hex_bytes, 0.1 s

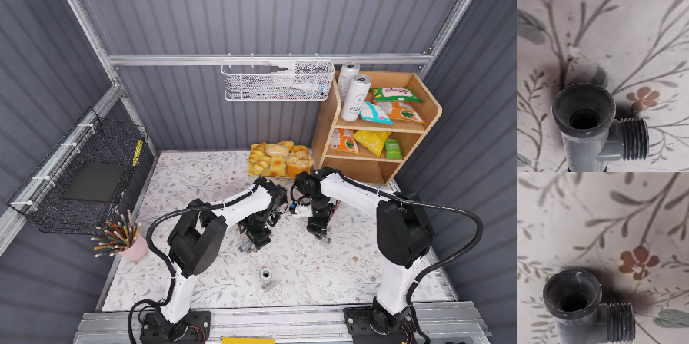R 228 733 344, 24 96 -15, 45 2 89, 79. L -37 735 296, -25 95 -20, 63 0 -78, 79. Camera 791, -1 77 64, 100 1 0

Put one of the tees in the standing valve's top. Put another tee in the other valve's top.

81B7FB85E80B7F37F72228128018648077FE7F420F
